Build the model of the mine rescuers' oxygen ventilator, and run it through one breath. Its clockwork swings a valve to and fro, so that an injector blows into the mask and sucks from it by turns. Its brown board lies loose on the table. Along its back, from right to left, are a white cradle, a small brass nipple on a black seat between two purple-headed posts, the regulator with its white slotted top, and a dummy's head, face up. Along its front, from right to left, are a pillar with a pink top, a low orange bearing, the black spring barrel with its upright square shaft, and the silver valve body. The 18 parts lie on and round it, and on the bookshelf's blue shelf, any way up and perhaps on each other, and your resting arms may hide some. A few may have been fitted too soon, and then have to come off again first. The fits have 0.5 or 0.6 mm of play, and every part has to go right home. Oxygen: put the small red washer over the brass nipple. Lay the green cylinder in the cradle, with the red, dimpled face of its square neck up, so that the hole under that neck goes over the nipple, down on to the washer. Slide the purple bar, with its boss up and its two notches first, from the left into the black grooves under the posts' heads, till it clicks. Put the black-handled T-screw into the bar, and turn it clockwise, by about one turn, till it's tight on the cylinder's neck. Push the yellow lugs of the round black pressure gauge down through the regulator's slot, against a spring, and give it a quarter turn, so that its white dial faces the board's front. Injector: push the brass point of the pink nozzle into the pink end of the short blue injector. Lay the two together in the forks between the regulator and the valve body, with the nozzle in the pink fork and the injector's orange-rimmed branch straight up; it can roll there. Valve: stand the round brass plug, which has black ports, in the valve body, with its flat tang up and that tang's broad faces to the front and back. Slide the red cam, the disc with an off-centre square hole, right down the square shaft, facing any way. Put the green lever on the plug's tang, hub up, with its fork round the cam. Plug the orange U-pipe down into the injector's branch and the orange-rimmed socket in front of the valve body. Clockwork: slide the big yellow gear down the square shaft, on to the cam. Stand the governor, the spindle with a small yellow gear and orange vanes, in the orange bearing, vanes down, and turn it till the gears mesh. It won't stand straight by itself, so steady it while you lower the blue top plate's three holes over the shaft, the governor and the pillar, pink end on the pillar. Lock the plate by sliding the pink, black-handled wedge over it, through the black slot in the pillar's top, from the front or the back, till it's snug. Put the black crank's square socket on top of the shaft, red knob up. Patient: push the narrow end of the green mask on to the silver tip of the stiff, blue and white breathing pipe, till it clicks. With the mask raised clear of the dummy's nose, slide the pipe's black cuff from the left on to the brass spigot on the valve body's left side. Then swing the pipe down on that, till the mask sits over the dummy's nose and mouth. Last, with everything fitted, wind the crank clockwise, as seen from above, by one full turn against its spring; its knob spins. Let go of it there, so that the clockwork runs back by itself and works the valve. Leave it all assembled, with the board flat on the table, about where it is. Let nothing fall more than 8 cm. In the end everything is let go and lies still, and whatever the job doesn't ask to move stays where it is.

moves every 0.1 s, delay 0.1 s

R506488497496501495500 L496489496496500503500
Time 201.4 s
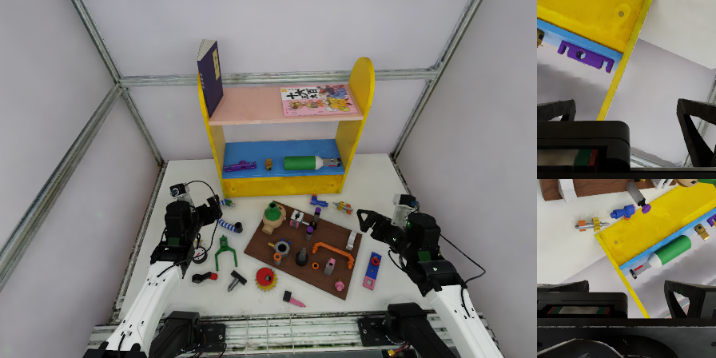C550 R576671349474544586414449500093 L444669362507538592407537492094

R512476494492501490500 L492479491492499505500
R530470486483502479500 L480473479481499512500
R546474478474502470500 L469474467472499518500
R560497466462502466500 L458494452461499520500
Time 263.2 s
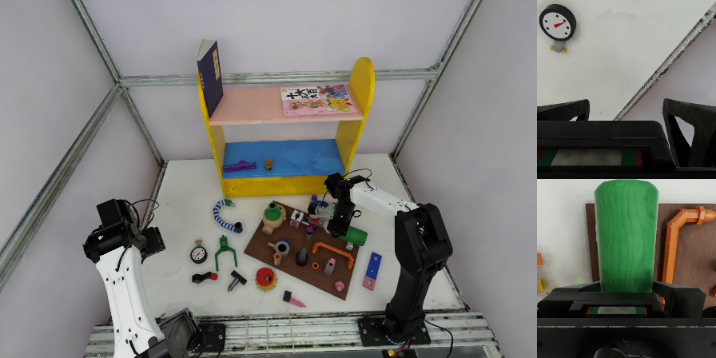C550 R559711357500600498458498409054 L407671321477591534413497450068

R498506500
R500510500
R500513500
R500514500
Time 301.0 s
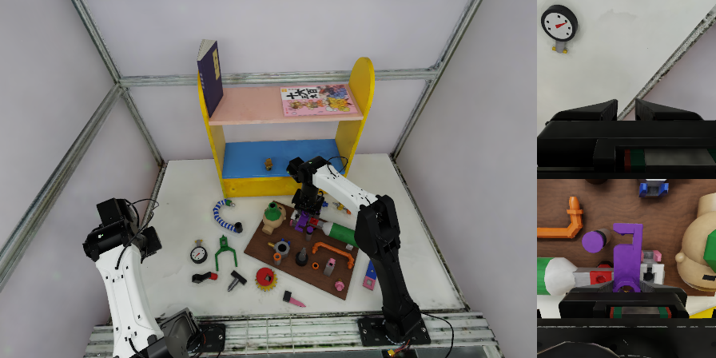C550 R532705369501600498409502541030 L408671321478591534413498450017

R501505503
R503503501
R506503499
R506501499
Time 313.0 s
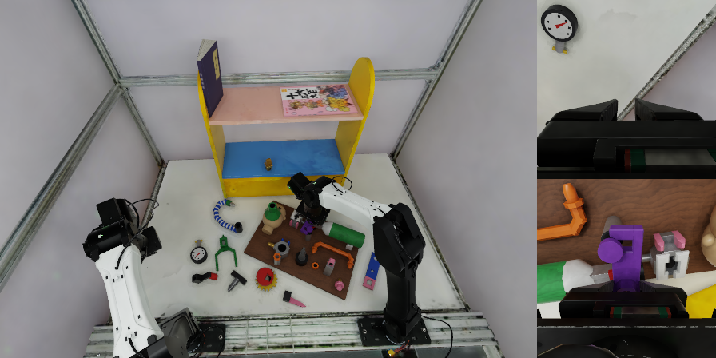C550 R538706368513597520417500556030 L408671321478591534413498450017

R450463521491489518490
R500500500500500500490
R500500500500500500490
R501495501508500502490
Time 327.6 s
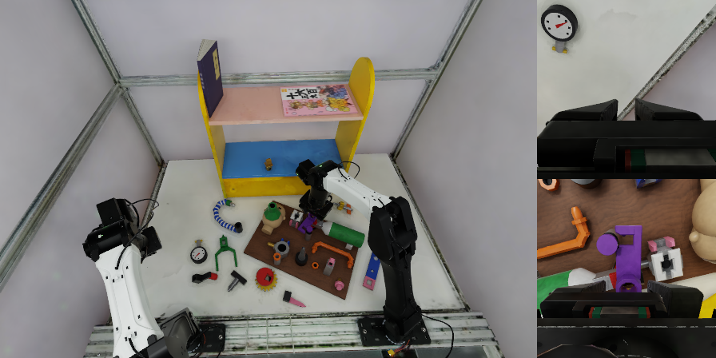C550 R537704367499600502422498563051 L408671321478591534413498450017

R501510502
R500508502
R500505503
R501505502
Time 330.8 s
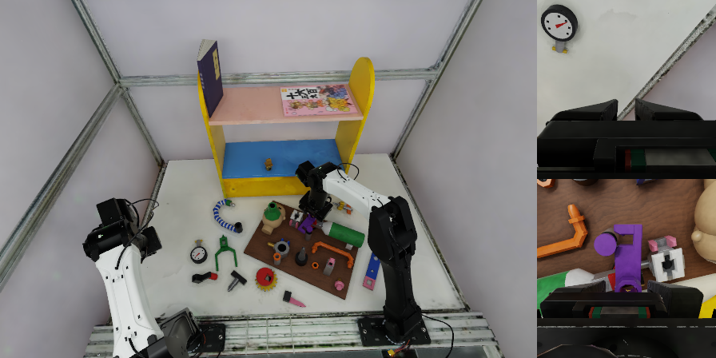C550 R538705367500600503422498563051 L408671321478591534413498450017

R499508500498499500500
R499508500498499500467
R500508499498499500467
R500506499498500500482
R500505499498500500488
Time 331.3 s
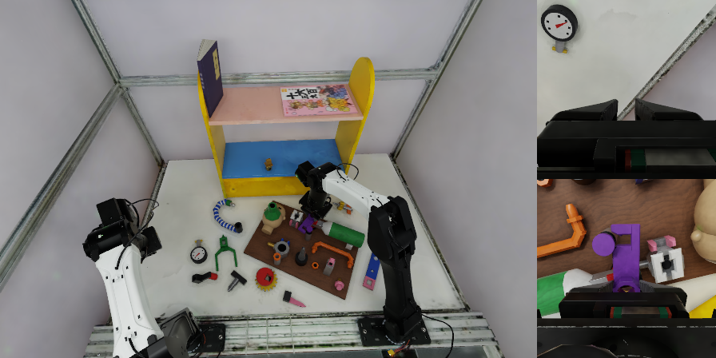C550 R537706367500600503422498563030 L408671321478591534413498450017

R500504499499500500488
R500503499499500500488
R500503499
R500502499
R500502499
R500502499
R500502499
R500502499
R500502499
R500502499
hold
R500502499
R500502499
hold
R500502499
hold
R500502499
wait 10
R500500500
hold
hold
hold
R501500500500498500490
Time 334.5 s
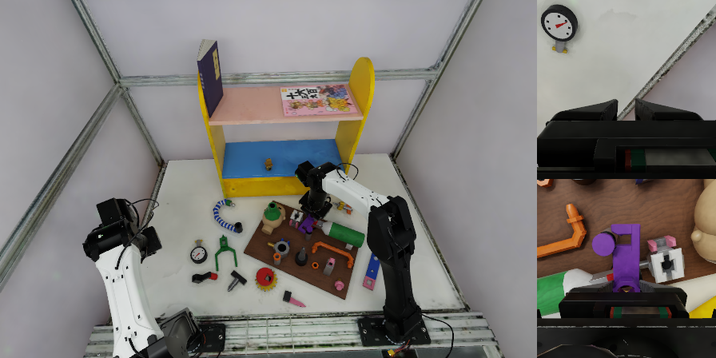C550 R537706367500600503422498563030 L408671321478591534413498450017

R501500500499496500490
R502500499499494500490
R502500499498493500490
R502500499498492500490
R503500498498490499490
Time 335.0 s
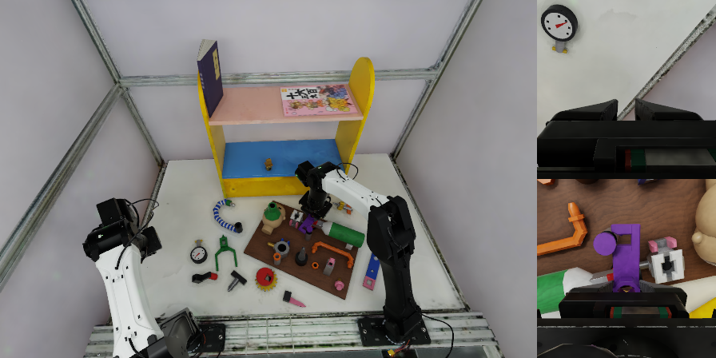C550 R537706367500600502420499560030 L408671321478591534413498450017

R503500498499490499490
R504500498499489499490
R504500497499489499490
R505501496499489499490
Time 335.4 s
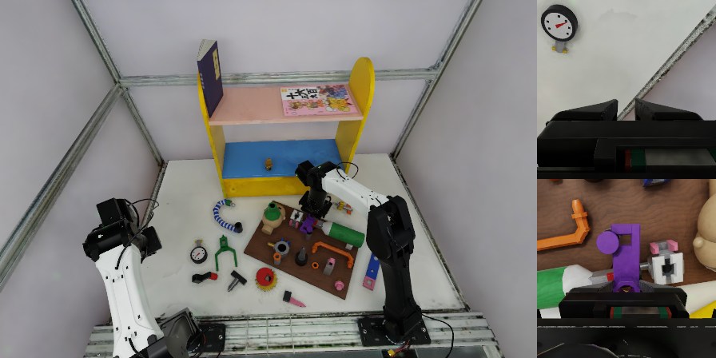C550 R537706368499600502416498554030 L408671321478591534413498450017

R505501496499489499490
R506501496499490499490
R506501496499490499490
R506501496499491499490
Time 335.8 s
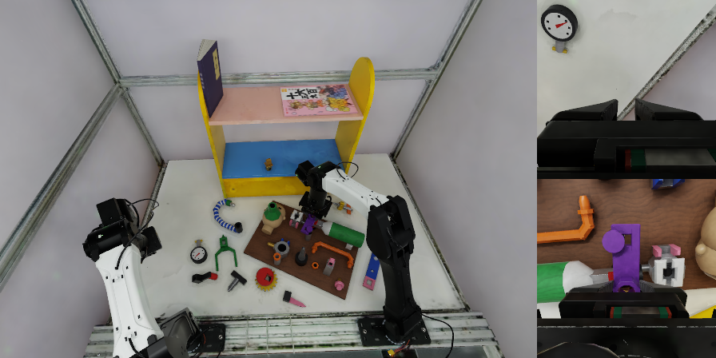C550 R537706367500600501411499546030 L408671321478591534413498450017

R509501495499493499490
R511502493498494498490
R511502494498496498490
R513503492497497497490
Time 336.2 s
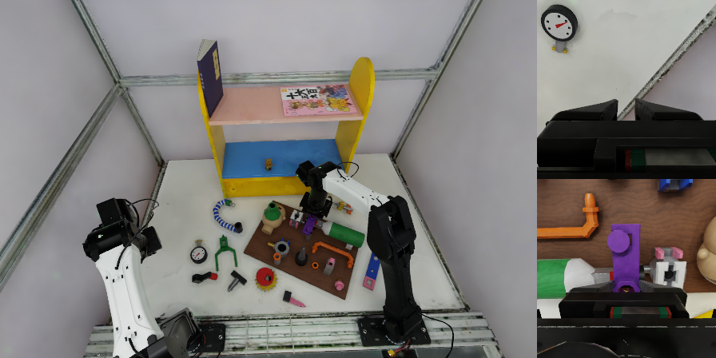C550 R538706367500600501409499542030 L408671321478591534413498450017

R515503491496498496490
R516503490496498495490
R518504489496499494490
R520504488495499494490
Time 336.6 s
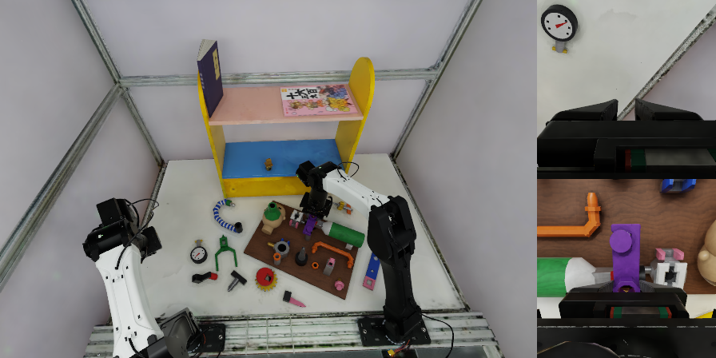C550 R538706367500600501409499541030 L408671321478591534413498450017

R521504487495499493490
R523505486494499492490
R526505484493499491490
R526505484493500491490
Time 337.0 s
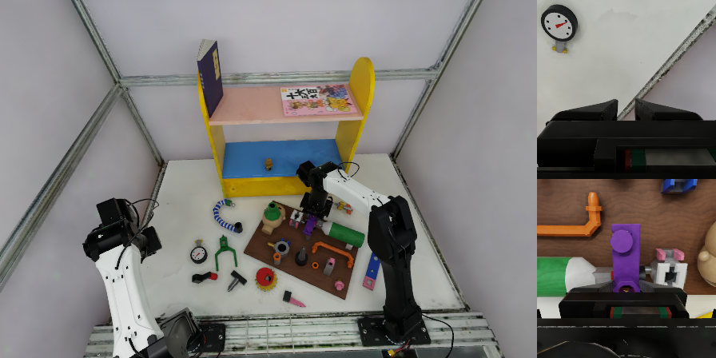C550 R538706367499600501408499540030 L408671321478591534413498450017

R529506483492500490490
R531506481492500489490
R531506481492501489490
R530507482492501489490
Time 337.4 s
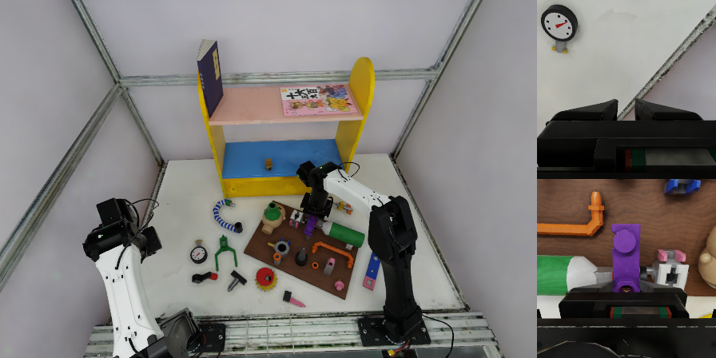C550 R539706367500600501408499538030 L408671321478591534413498450017

R529506482492501489490
R529506482492501489490
R529506482492501489490
R529506482492501489490
R529506482492501489490
R529506482492501489490
R529506482492501489490
R529506482492503489490
R530505482492504489490
R530504482492505489490
R531503482492506489490
R531503482492507489490
R532502482492507489490
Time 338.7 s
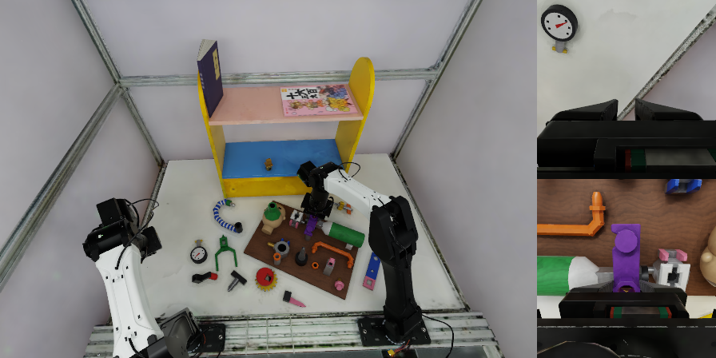C550 R539706367500600501408499539030 L408671321478591534413498450017

R531502482492507489490
R531502482493506489490
R531502482493505489490
R530502482493505489490
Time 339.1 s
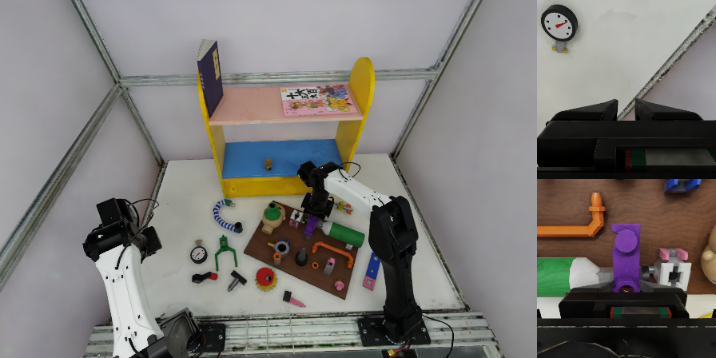C550 R539706366500600501409500542030 L408671321478591534413498450017

R530502483492504489490
R530502483492504489490
R530502483492504489490
R530502483492504489490
R530502483492504489490
R530502483493504489490
R515500491496502494490 L512497495494506498540
R500498500500500500490 L523495490488511496540
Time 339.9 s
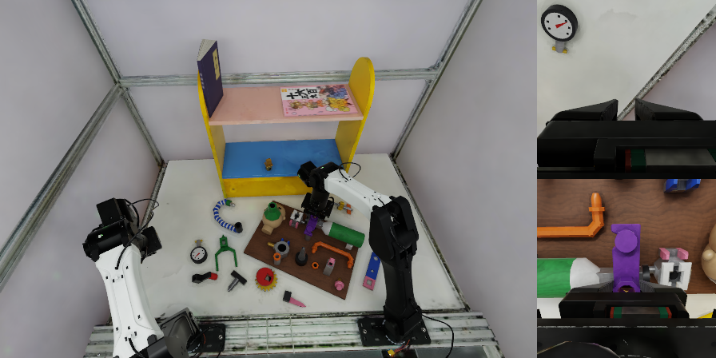C550 R539706366500600501409499542030 L408671321478592533413498451034

R500498500500500500514 L543500482479523495540
R501498500500500500511 L557508473473531495533
R501498500500500500508 L567520465475540497524
R500492502 L567526461481545499508
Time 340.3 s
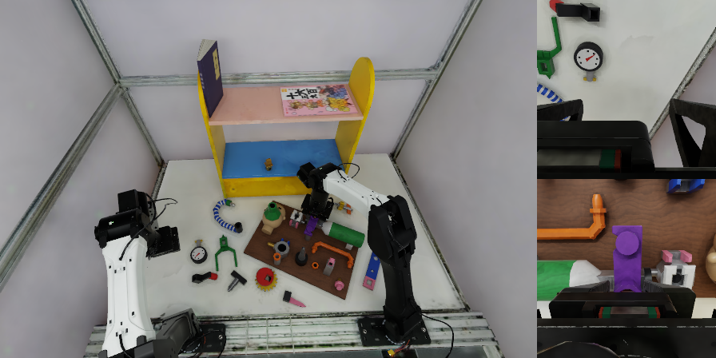C550 R539707366501600499409501542041 L425672319491598520402495481087

R501486502 L562532462482546498500
R501480501 L558533465481545497500
R501466501 L558541475490543494500
R500453503504501501500 L561550481499542490500
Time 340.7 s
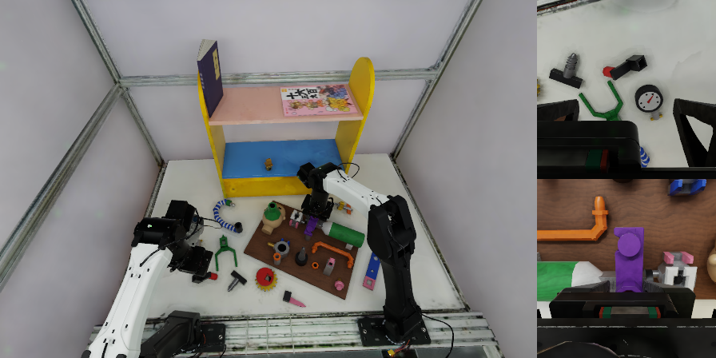C550 R540706365501600497409502542041 L445682310500600506406498533088

R507447500505497502500 L555557493516531482500
R515449493506494502500 L550556508530520473500
R538451480509486502500 L541552525532508472500
R555444473515480505500 L538545536529504475500
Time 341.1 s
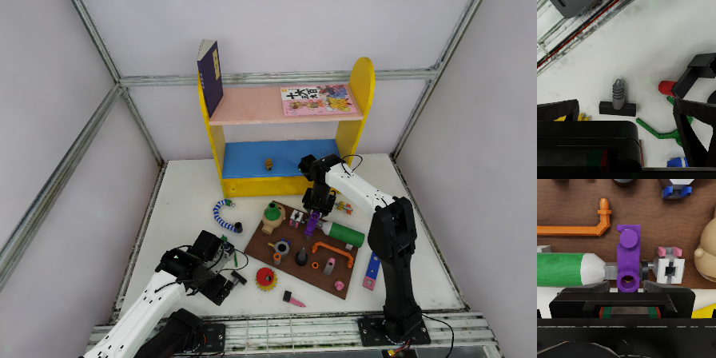C550 R542697364501600498407502538041 L457705304520596520418505557088

R568443469521476505500 L533528538520502483500
R568446475526474506500 L527517533514500488500
R565457477527475502500 L521501525511500491500
R565466478526477499500 L514497517507499493500
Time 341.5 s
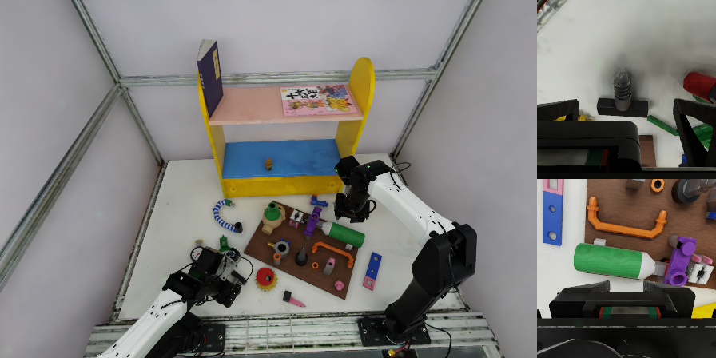C550 R566683350496599512402494520041 L464715312531589532420506560088

R565471478524483495500 L508496509504499495500
R567471477524487492500 L505499504502499497500
R567472476522494490500 L504500502
R569474474519500488500 L503500501
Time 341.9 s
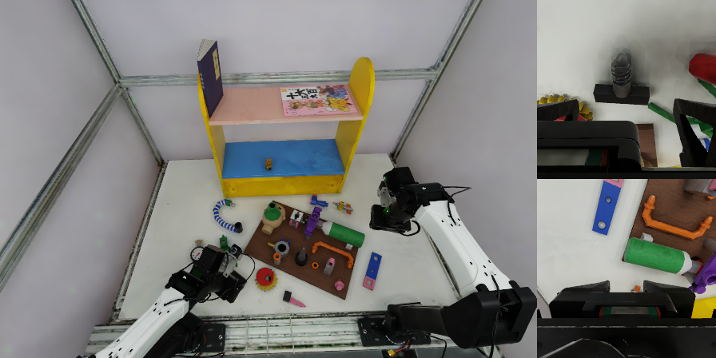C550 R589678340500596528401496512041 L465714314533588536420506560088

R569477472515511488500 L502501500
R570480470511519489500 L502501499
R559484473508521492500 L502501499
R549487477506521494500 L501502500
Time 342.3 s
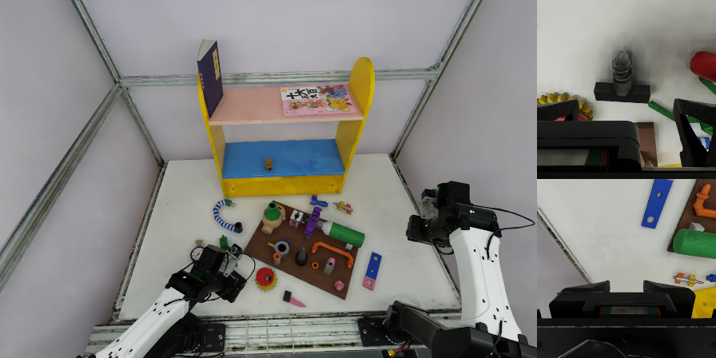C550 R613674330514593534406502534041 L466714314533587536420506560088

R527489487505512495500 L501502500
R513489494505505495500 L501502500
R505489499505500495500 L501501499
R503489500505499495500
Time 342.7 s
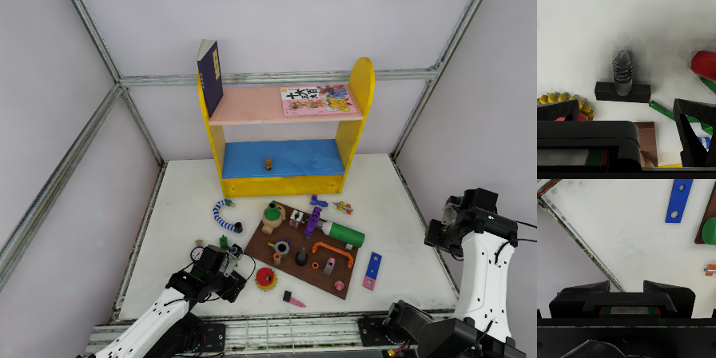C550 R619674327518593532410502544041 L466714314533587536420506560088

R503489501506499495500 L501502499
R503489501506500495500 L501502499
R503489501506500495500 L501502499
R503489501506500495500 L501502499
R503489501506500495500 L501502500
R503489501506500495500 L501502499
R503489501506500495500 L501502499
R503489501506500495500
R503489501506500496500 L501502499
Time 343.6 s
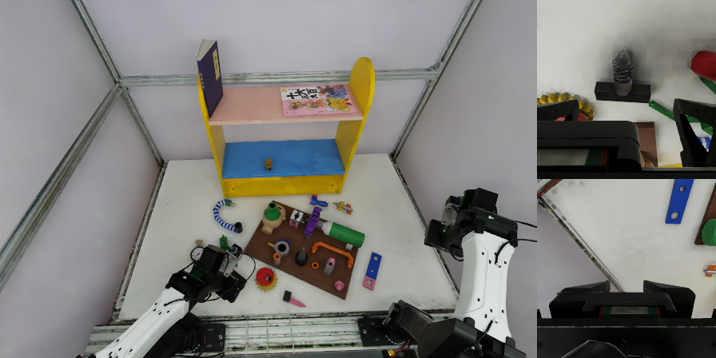C550 R619674327518593532410503543041 L466714314533587536420506560088

R503490502506500496500 L501502499
R503492502504500497500 L501502500
R503494503503500497500
R503495503503500497500
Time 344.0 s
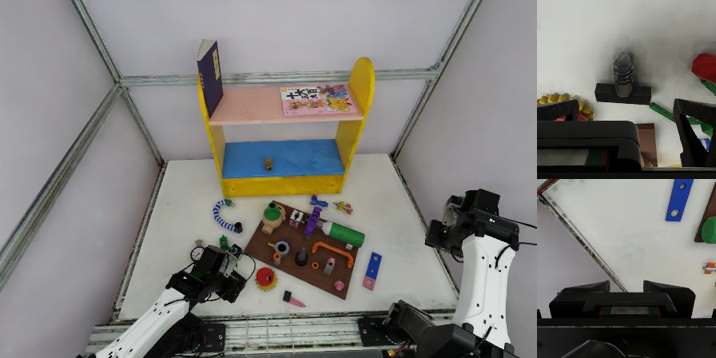C550 R618672327519592534410503543041 L466714314533587536420506559088

R503495503503500497500
R503495503503500497500
R503495503503500497500
R504495503503500498500
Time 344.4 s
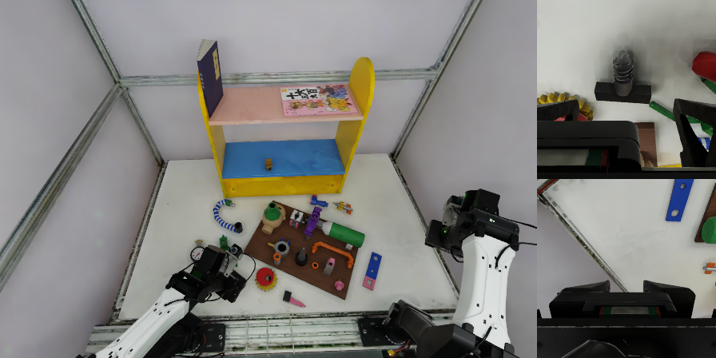C550 R619672327520592534410503543041 L466714315533587536420506559088

R503495502503500498500
R502496501
R501497501
R501497501
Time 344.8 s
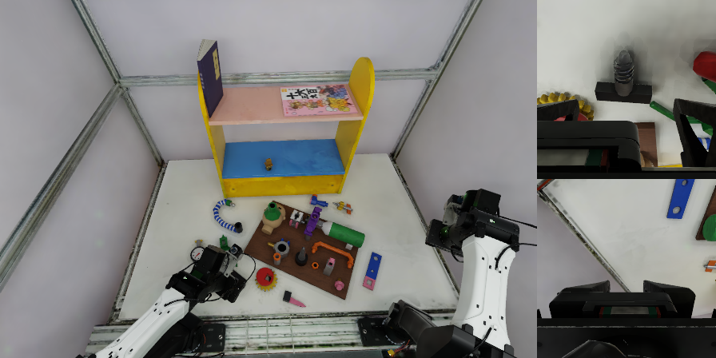C550 R619672327521591535410504543041 L466714314534587536420507559088

R501498501
R501498501
R501498501 L501503500
R501498501 L502505501
R501498501 L503507502500501500500
R501498501 L504507503
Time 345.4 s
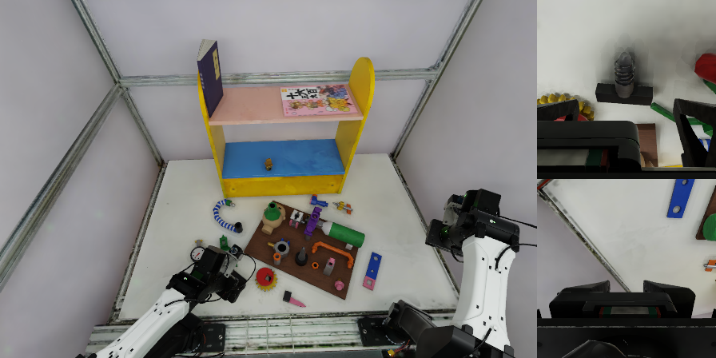C550 R619672327521591536410504543041 L466715314534587536420507559088

R501498501 L504507504
L505505504
L505505505
L505505506
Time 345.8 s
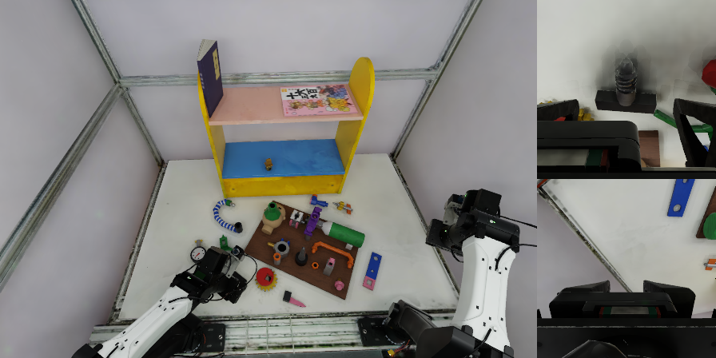C550 R619671327521591536410504543041 L467718315534587535420507560088

L504506506
L503506506
L503505506
L502503506
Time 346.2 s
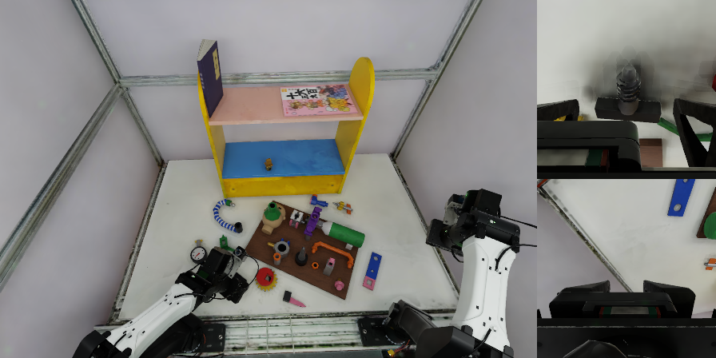C550 R619671327521591536410504543041 L468721315534588534420508560088

L501501505
L500501503
hold
hold
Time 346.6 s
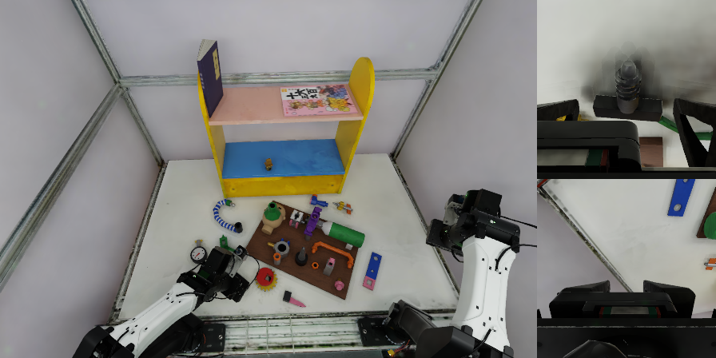C550 R619671327521591536410504543041 L469721316535587535421508560088

L498501500
L498501501
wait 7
L499502499499501501500
L499503499
L499502499499501501461
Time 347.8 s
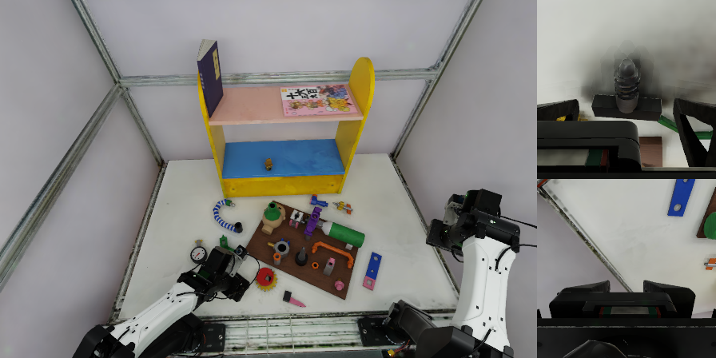C550 R619671327521591536410504543041 L469721317535587535420508560088

L499501499499501500461
L500501498499501500478
L500502497498502500488
L500502497498502500488
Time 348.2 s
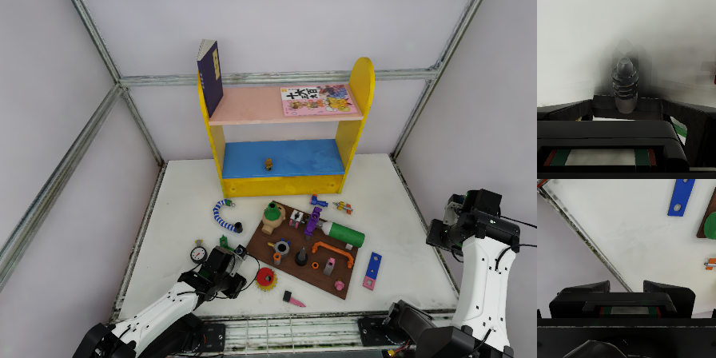C550 R619671327521591536410504543041 L469721317534587536420507560061

L500501497498502500488
L501501497
L501500497
L501501498499501500490
L501500498
L501500498
hold
L500495499
L500489499
L500476499
L501462499
L503465502
L502476501
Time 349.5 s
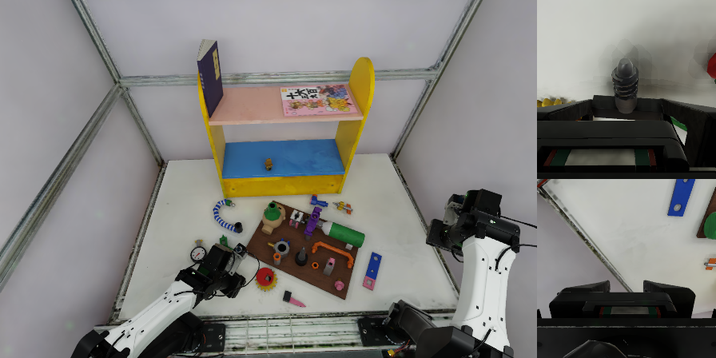C550 R619671327521591536410504543041 L469714317534587536420507560061

L499492497
L499495498
L502492501
L503491502
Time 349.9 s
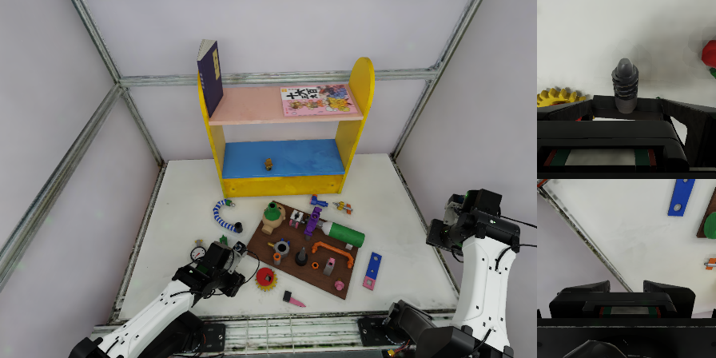C550 R619671327521591536410504543041 L468714316532589533420507560061

L503491503
L503491504502501498490
L504491504502501498490
L504491504502501498490
L504491504502501498490
L504491504502501498490
L504491504502501498490
L504491504502501498490
L504491504502501498490
L504492503502501498490
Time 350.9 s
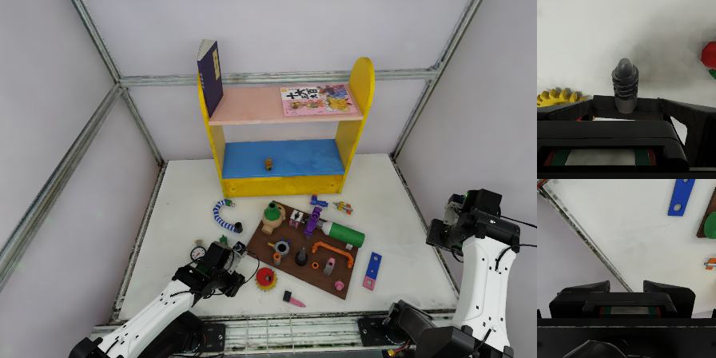C550 R619671327521591536410504543041 L468713316533588533420507560061

L502494502
L501497501
L501498500
L501498501
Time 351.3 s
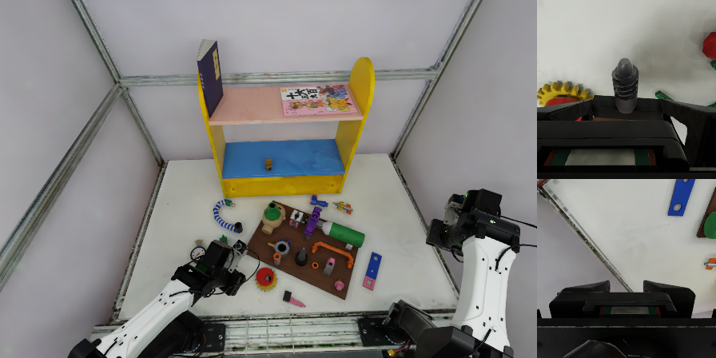C550 R619671327521591536410504543041 L469712317534588534420507560061

L500498501
L500498501
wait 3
R490491503499497505505 L505486503502500496490
R480482506498494509505 L509474504504501493490
R454482513496485520500 L524462513509503482490
R430491516492478531500 L536459519513506472490
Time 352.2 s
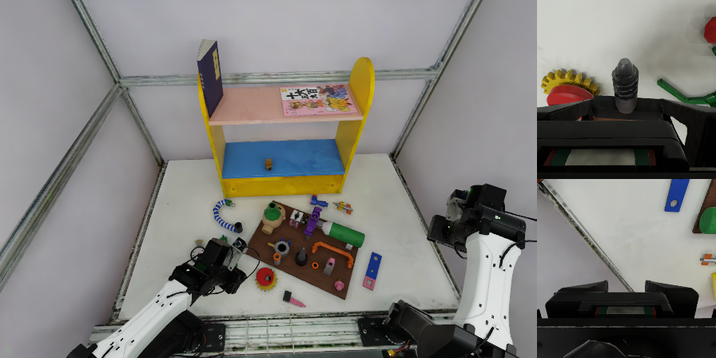C550 R617665330517591539408500539045 L471705319540584538422510562061

R413503515487474539500 L549464524515511466490
R407507513484474542500 L558465529518516463490
R405509511482475541500 L566470532519520464490
R405507511482476540500 L570469535521522465490
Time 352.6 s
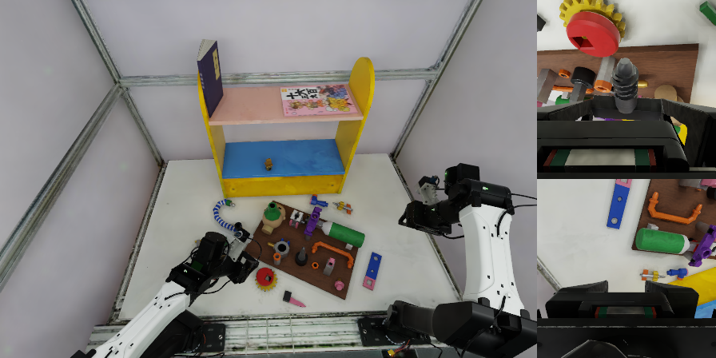C550 R592666338475593526405471512045 L485697326567561542435522572061

R406507510481478537500 L573466537520522470490
R409507510479479535500 L573460536520521475490
R410507510478481531500 L566454531518517480490
R412507510477482528500 L556453529515513484490
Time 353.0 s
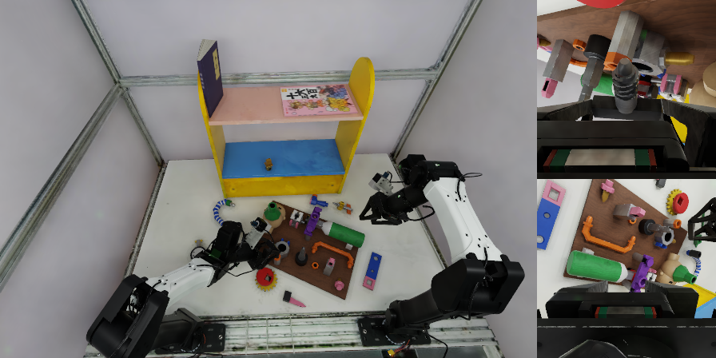C550 R564670344444583498417444497045 L505696338584544532454527585061

R413509507477482524500 L534467516510508489490
R415510505478483520500 L518483505505504493490
R418514500481482514500 L507495498501502496490
R420518495484481509500 L505498497500502497490
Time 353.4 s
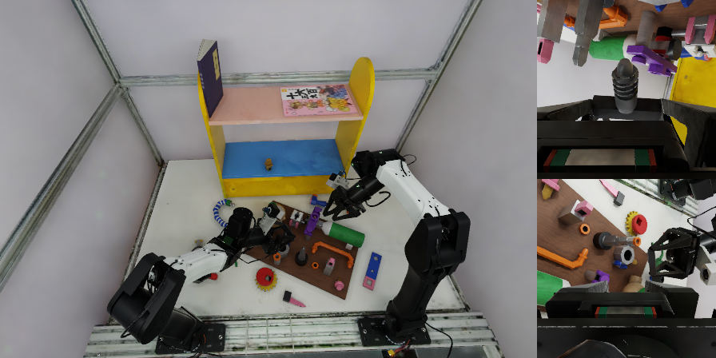C550 R537676350434570471430429490045 L513688343589535530461522589061

R440517488487486505500 L504499497
R460516483489492503500 L504499498
R482509484491498502500 L504499498
R493504491492501502500 L504499498
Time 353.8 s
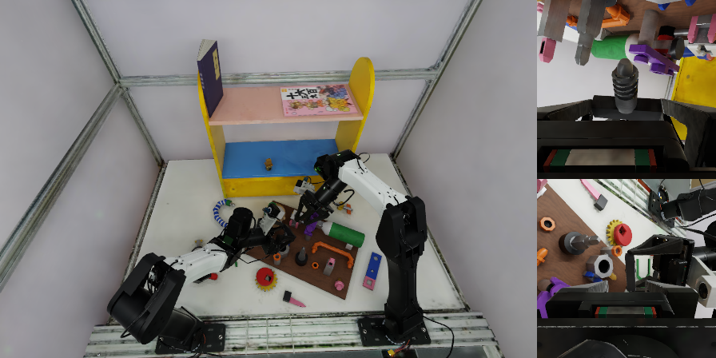C550 R521681347437566459434427484045 L513688343589534530462523590061

R496503491493501501500 L504500498
R496502491493501501500 L504499498
R497502491493500501500 L504499499
R497502490493500501500 L504499498
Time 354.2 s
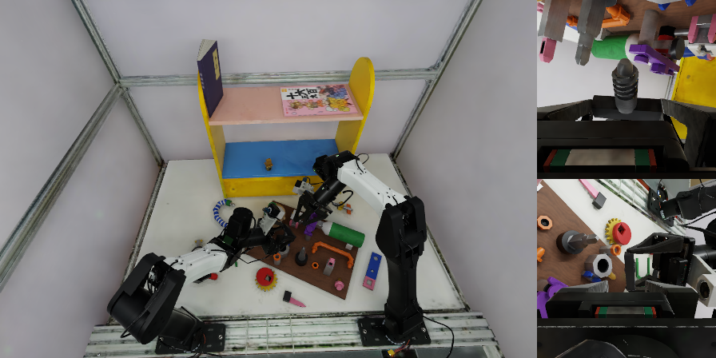C550 R521681348437566459434427485045 L513688343589534529462523590061

R497502490493500501500 L504499498
R497502490493500501500 L504499499
R497502490493500501500 L504499499
R497502490493500501500 L504499499
R497502490493500501500 L504499498
R498502491493500501500 L504499498
R499501493495500501500 L503500498
